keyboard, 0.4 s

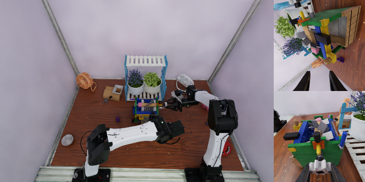R 192 749 498, -97 25 -1, 1 8 100, 35. L 73 685 364, -18 58 79, -25 75 -61, 34. Camera 882, 0 77 63, 100 0 0

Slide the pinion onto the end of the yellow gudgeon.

R> a3 f1 s3 x35
